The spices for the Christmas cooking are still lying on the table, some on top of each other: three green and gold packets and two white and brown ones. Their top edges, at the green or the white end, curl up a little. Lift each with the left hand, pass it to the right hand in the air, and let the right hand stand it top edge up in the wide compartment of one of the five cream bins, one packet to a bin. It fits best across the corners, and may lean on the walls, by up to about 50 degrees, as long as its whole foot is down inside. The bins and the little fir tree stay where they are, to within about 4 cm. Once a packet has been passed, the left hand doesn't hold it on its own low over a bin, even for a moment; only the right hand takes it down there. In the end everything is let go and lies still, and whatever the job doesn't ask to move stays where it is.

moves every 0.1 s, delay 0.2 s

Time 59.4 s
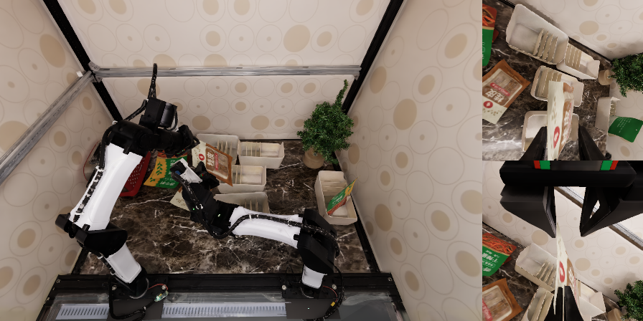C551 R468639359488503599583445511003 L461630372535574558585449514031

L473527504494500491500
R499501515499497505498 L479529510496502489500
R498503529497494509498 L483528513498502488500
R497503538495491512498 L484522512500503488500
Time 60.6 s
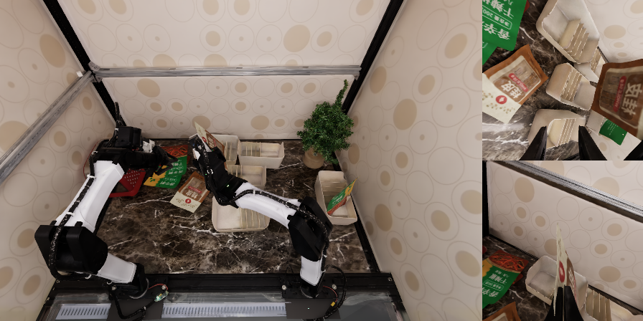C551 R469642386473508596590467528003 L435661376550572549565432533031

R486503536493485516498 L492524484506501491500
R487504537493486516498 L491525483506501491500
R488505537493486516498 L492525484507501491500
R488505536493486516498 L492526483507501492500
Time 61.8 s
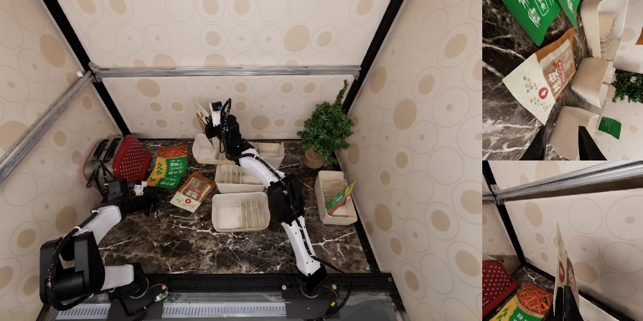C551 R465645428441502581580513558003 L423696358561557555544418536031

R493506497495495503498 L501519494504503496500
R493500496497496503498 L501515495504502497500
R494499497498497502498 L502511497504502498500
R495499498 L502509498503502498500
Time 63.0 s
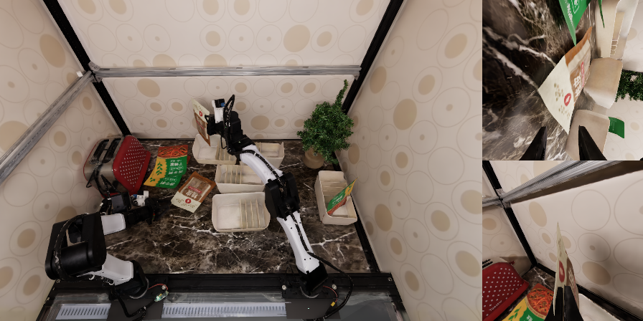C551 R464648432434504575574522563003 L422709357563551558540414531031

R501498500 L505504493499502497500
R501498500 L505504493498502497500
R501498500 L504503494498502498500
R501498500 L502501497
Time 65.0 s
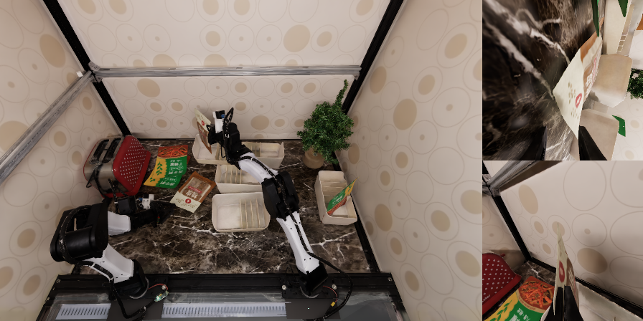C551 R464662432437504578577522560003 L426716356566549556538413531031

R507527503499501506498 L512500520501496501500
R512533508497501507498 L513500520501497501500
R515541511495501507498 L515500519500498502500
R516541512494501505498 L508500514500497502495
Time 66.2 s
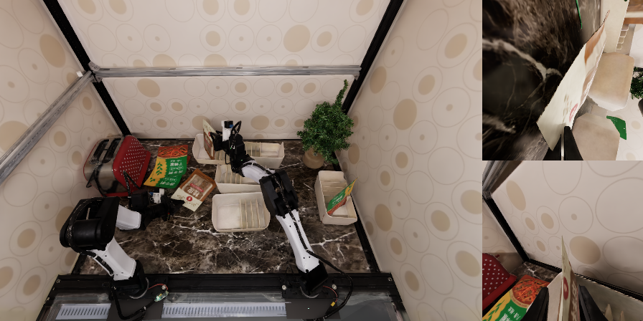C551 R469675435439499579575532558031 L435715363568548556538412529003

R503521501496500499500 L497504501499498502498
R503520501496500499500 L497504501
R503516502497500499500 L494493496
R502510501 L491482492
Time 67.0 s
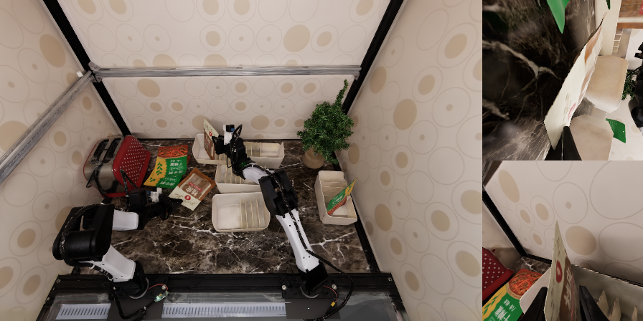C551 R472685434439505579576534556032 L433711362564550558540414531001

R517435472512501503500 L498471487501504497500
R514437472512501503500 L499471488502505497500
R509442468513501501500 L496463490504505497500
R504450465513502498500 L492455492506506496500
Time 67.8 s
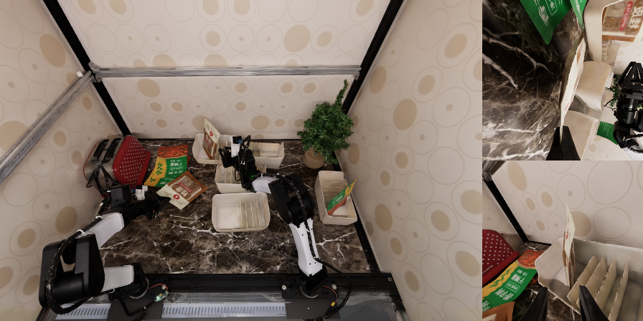C551 R480682414439509579577530556032 L424697358559555559541417537000

R505458458513505493500 L501442494510508494500
R502460467512504495500 L502446496512508494500
R503459468513504495506 L505446496512508494500
R505462466513505495506 L508448495511508494500
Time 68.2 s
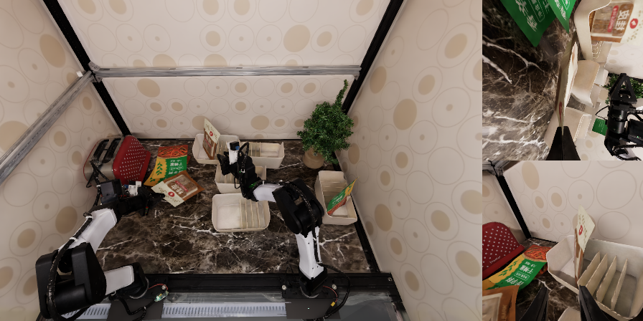C551 R480678402440509580579521557032 L421688357559555559541416536000

R506466458512505493500 L507442497511508494500
R503465467511504495500 L507447498512508495500
R505463467512505495500 L512450499511509496500
R508465466512506494500 L517453499509509496500
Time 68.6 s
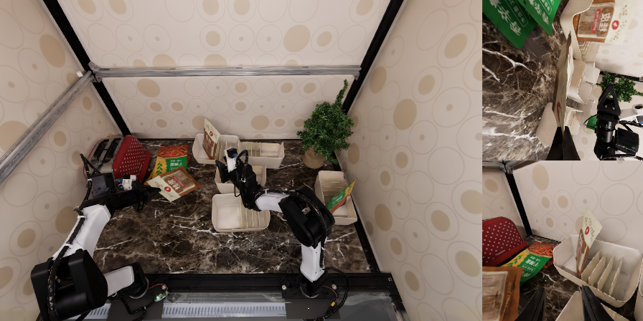C551 R480673390442507581581511557037 L419678358560553560541415534000

R509469458512506492500 L521450501508510497500
R506470467511505494500 L519456501508509497500
R509470469511506493500 L524463502505509498500
R512473467511507491500 L529470504502509499500
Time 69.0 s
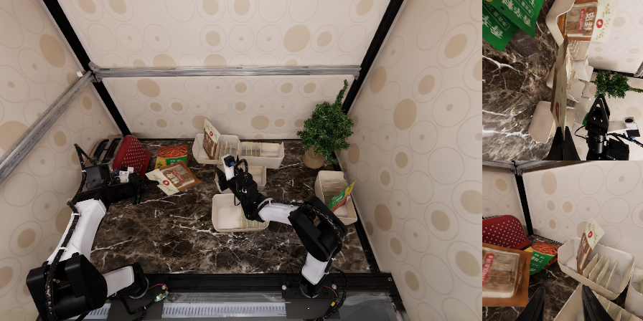C551 R480668379443505582582501557037 L421668359561552560543415529000

R513474459512507489500 L535468507501510500500
R510476468510506491500 L526470506503508499500
R512478470510507490500 L528471507501507500500
R515482468510508488500 L533474508499507501500
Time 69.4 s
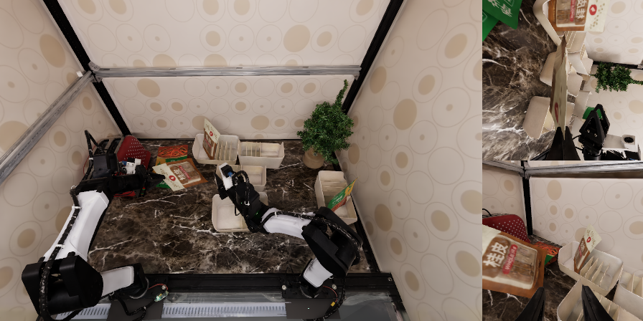C551 R481663367445501584583490555037 L429662362564555554548417528000

R516483459511508486500 L543472511498509502500
R514482469509507489500 L533475507500508500500
R514482478509508490500 L531477507499506500500
R513486483508508489500 L534477507498507500500
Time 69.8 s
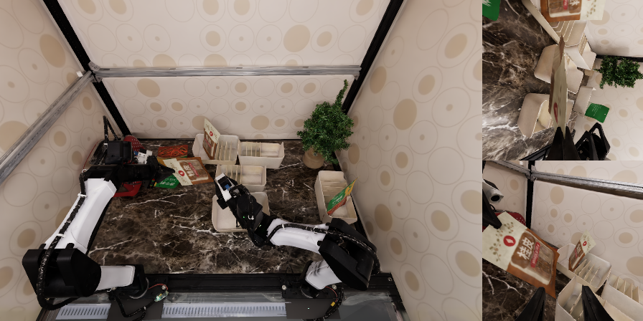C551 R482658356447498585583477551037 L439658365563561547555421528000

R511489481507507489500 L539474510498508501500
R509488484506505491500 L534476507499508499500
R508489494504505494500 L527478504499506499500
R506492502503505496500 L523481502498505499500
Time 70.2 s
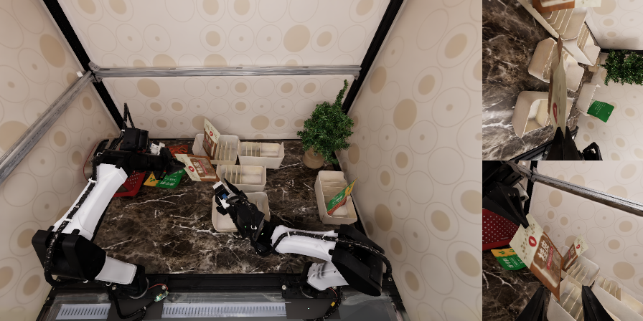C551 R483655350450497587582466546037 L449654370562567540561426529000

R503493504502503497500 L524480502499506498500
R501492505501503498500 L523481501500506497500
R500491505 L519483499500505497500
R500489505 L516482498500505496500
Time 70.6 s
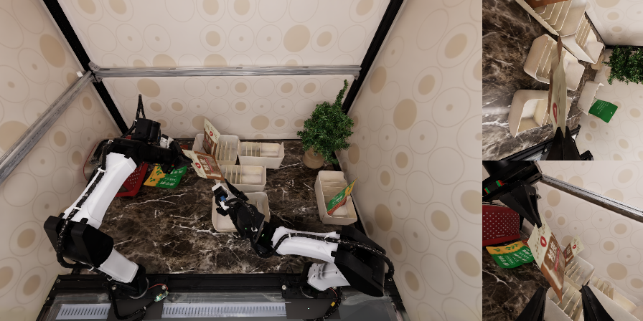C551 R484655349452497588582462543037 L455652372560572536565431530000

R500487505 L516482499501505496500
R500486505 L516482499501505495500
R499486504 L517483498501505495500
R500486504 L517483498501506495500
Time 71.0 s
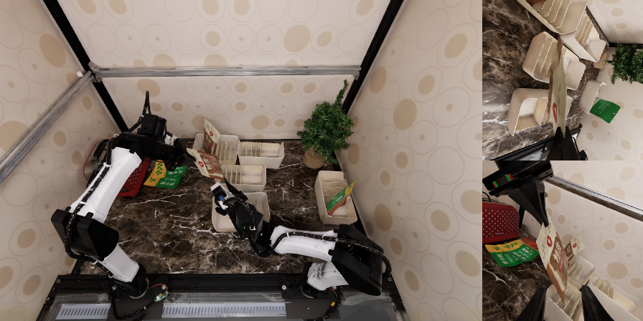C551 R483656350453498588582461543037 L458651373558574533568433531000

R500487503 L514483498501505494500
R501487503 L511484498502505494500
R500487502 L509485496502504494500
R501487502 L509485496503504493500
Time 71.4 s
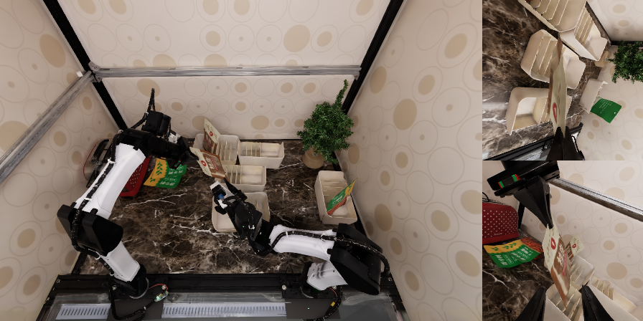C551 R483656351453498588582461543037 L460651374557576531569435531000

R500488501 L509484497503504493500
R500487501 L510484497503504493500
R501489501 L510484497503504493500
R502492500 L508485498503504494500
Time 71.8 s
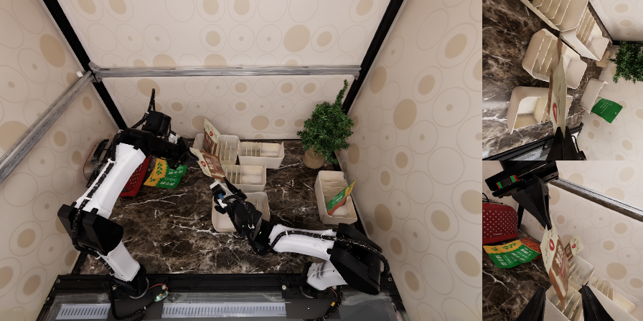C551 R483655351453497588582461542037 L460651374557576531569435531000

R502496500 L506488498503503495500
R502496499 L504491499502502497500
R502495500 L502495499
R502495499 L500497499
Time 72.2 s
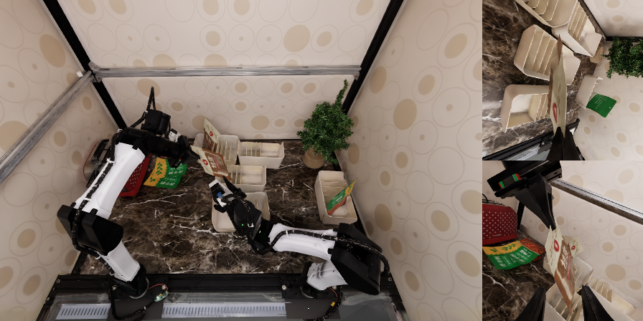C551 R483654352453497588582460542037 L462648374562573530567431529000

R501496499 L499498499
hold
hold
hold
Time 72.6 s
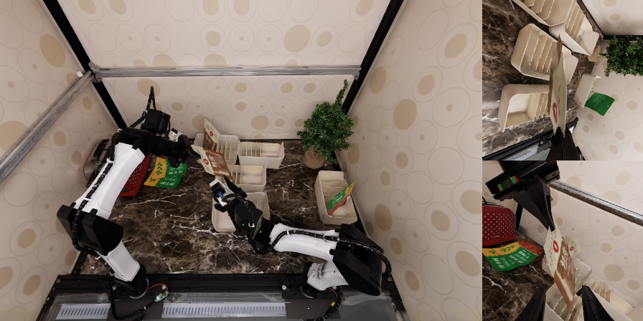C551 R483653351454496589582461541037 L463648374563572530566430528000

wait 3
R491500506497503494500
R481501512493506488500
R474503517490509484500
R472516517487509480500
R479530519488508481494
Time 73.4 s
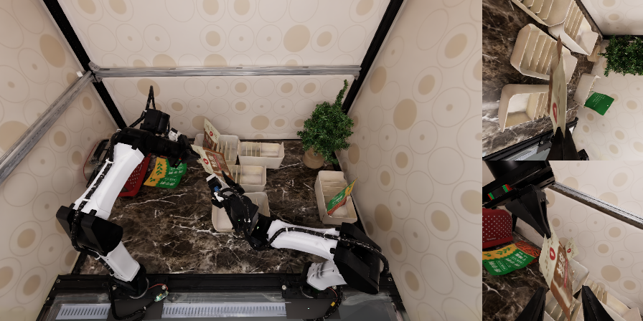C551 R480647354457498590583460538037 L462647373563572530566430527000

R486535521490506484494
R490533523493503489487
R491527525495502493490
R493518521496501497487
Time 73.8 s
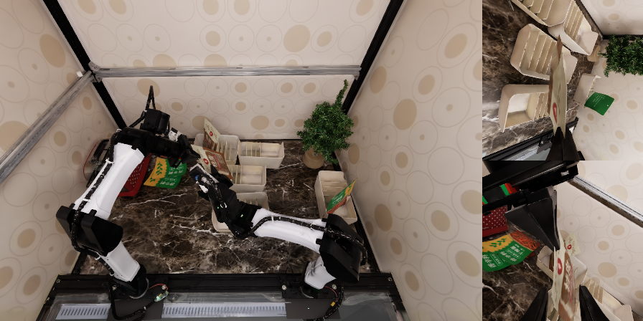C551 R473648360464511593580452536030 L462647373563572530566430527000

R492513513497499498491
R493511505498498499481
R495509503498499500485
R497509503
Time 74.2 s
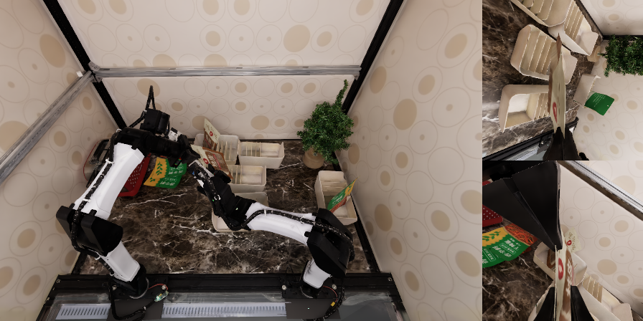C551 R471652365466514593578449536010 L462647373563572531566430527000

R497509503
R497509503
R498508503
R498507502 L501501499500500499525
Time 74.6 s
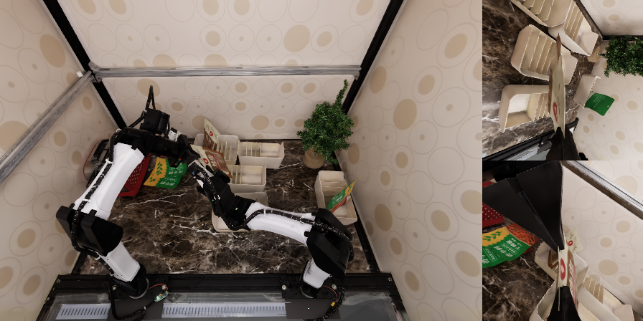C551 R471652366466514593578450537000 L462647373562572531567431527000

R499506501 L502500499500501499525
R499503500 L502500499500501499518
L501502500
R500497498 L501502500
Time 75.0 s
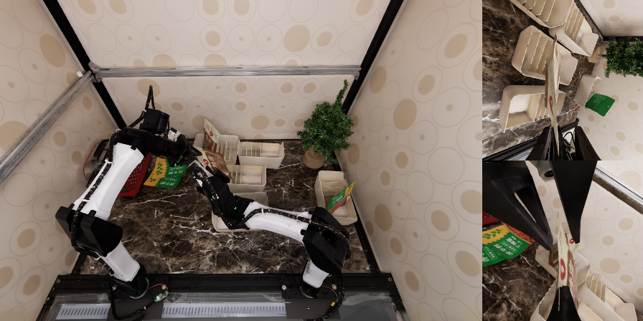C551 R471655367466516593578450537000 L462647373562572531567431527024

R500497499 L501502500
R501497499 L491492496500500500507
R501498499 L480482491499500500507
R501497499 L479479489
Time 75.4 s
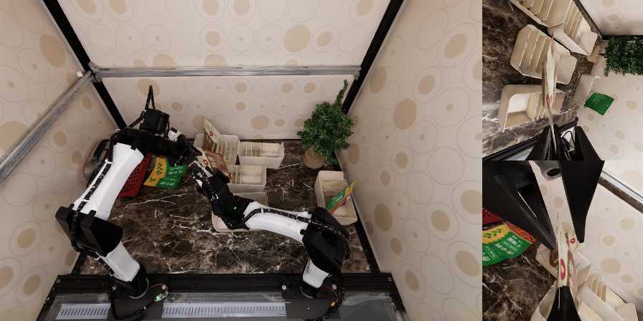C551 R470655367466516593578450537000 L462646373563571531566430527026

R512493508499503502500 L475481490500497500500
R523488518498507503500 L475491489499495500500
R533483526497511505500 L473497489499494500500
R526480520498509505500 L479500492498495500500
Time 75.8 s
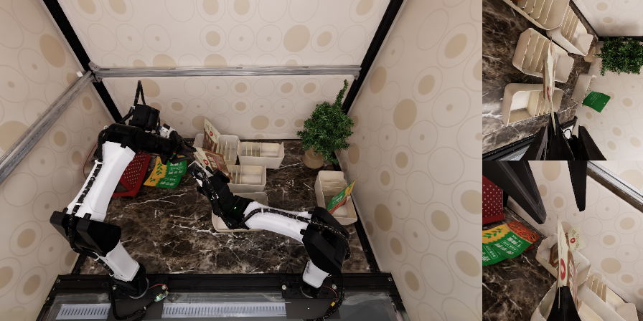C551 R471655368467517593578450537000 L457640372563570533565429526031

R526477519499509506500 L482512497499491500500
R529479520499511507500 L483523502500488499500
R532480523498512507500 L480530505500484498500
R537479528498515508500 L476525514504480498500
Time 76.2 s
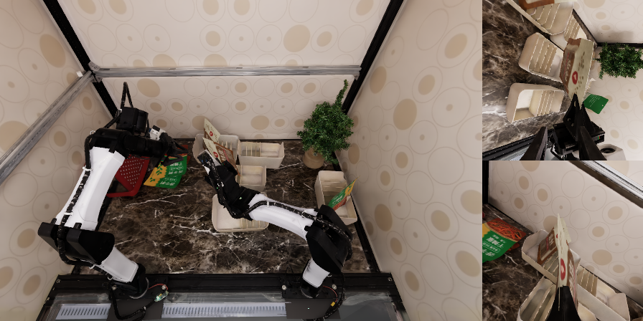C551 R480652375476519595583454531000 L451641368562570537563428529031

R538480528498515509500 L475522519507478498500
R534483525499514508500 L476520520507479498500
R534489525498515508500 L474521521507477498500
R534492527498516508500 L472522522507476498500
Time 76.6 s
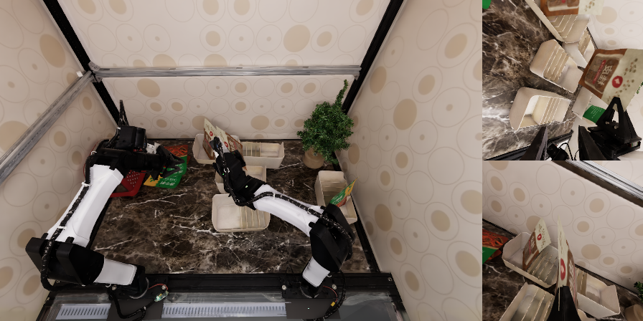C551 R490647384487519597590462520000 L445652367557569545557428539031

R529496525498515507500 L475520519506478498500
R530500527498516508500 L473521520507477498500
R531503527497517509500 L471522521508475498500
R526503523498515508500 L473518518507478498500
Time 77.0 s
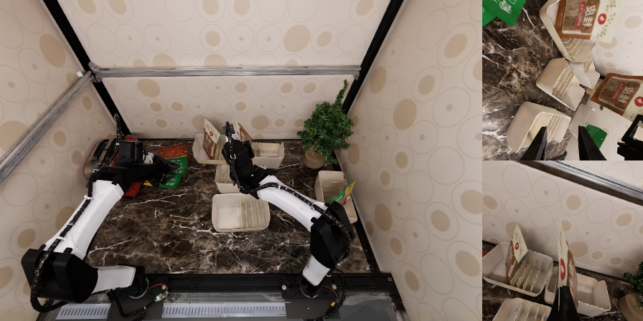C551 R500642392499518598595471507000 L440661369549566557548425546031

R529502524499516509500 L471519519507476498500
R530503525499518510500 L469520520508475497500
R525504521499515508500 L472517517507478498500
R527505523500517510500 L470519517507476498500
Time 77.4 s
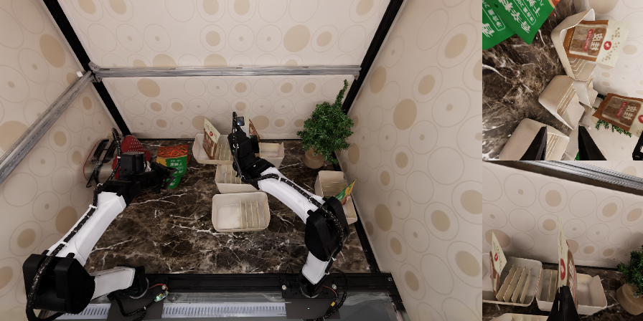C551 R508642399511520597598480493000 L434670371539563567538423551031

R529507522500518511500 L468519518509475498500
R523506520501515509500 L472516515508478498500
R527508521501517510500 L469519515507476497500
R529508522501518511500 L467518517509474497500
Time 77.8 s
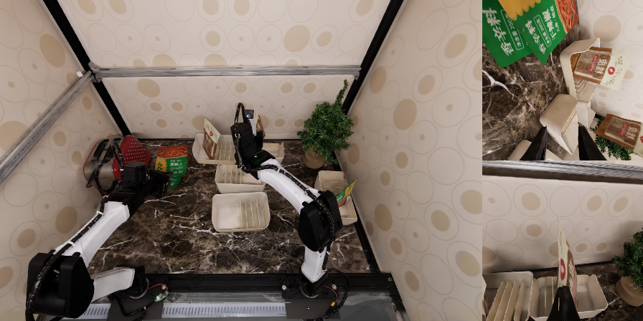C551 R515642407523521595597492479000 L428680373527561575527421554031

R524506519500516509500 L470517515507477498500
R527508520500518510500 L468524514506476498500
R528510519500518510500 L467524515507475498500
R524510517500516509500 L471521513506478498500
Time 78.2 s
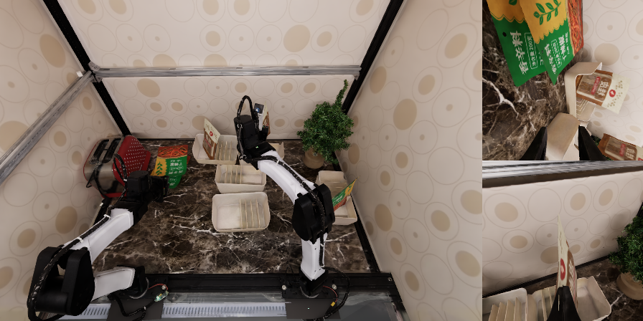C551 R522642414534522592593504465000 L422687374514556581516418554031

R526513516499516508500 L474519514505481498500
R524513514498516507500 L478511516506484498500
R522511514498515507500 L479511515506485499500
R520512510498513505500 L481512511504487499500
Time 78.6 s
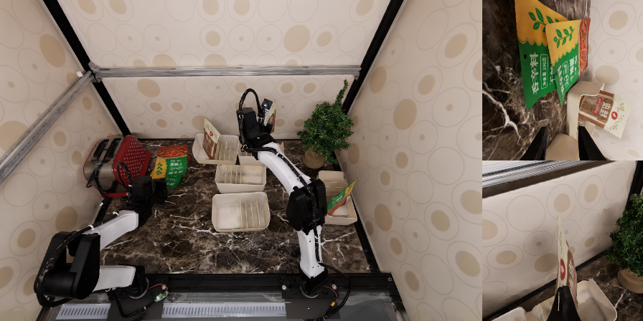C551 R528642420543524587587516452000 L416695377501554584506416554031

R516514503496510502500 L483511511503490499500
R511514499496507499500 L486509511502492500500
R506512498496505498500 L487509511501493500500
R505511499497504497500 L489508511501494500500
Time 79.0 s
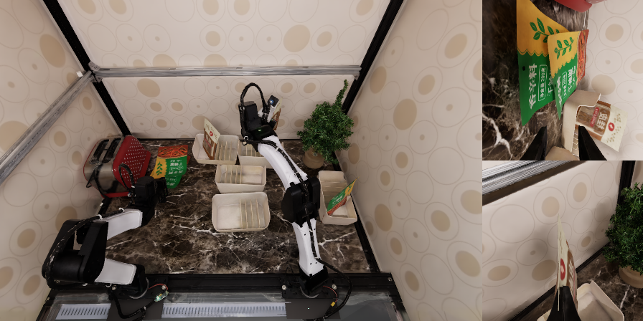C551 R532642424549527583580523445000 L414698380496551586502414551031

R505509499497504497500 L489506512501494500500
R504509500498503497500 L489505513501494500500
R503508500498503497500 L489503513502494500500
R503505500498502498500 L490500511502494500500
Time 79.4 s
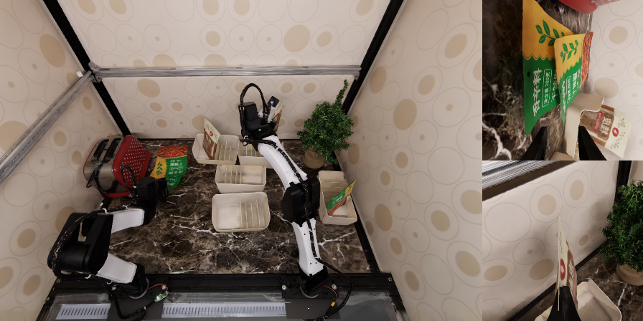C551 R533643423551528582579522443000 L413701382495552585501415552031

R502504500 L490499508502495500500
L490499507501495500500
R501498500 L490499507501495500500
R500497500 L491500506501495500500
